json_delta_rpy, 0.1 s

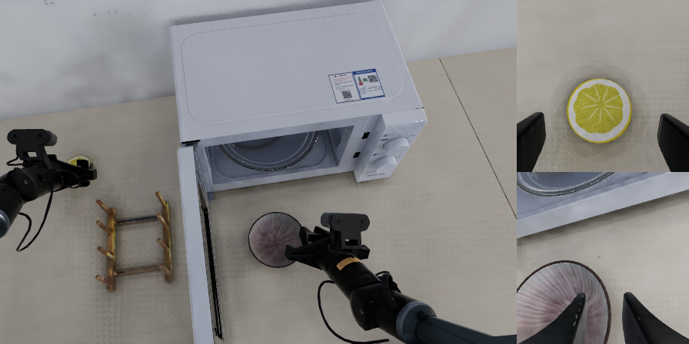R 290 -193 94, 73 21 -66, -7 -93 -37, 24. L 532 282 69, 57 -10 -82, -17 -99 0, 80. Camera 77 -49 886, 41 -7 -91, -18 -98 0

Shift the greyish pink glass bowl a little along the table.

{"right": {"position": {"x": 2.8, "y": 1.9, "z": -4.1}, "rotation": {"roll": 0.0, "pitch": 0.0, "yaw": 0.1}}, "left": {"position": {"x": 1.9, "y": -0.3, "z": -3.4}, "grip": 0.80}}
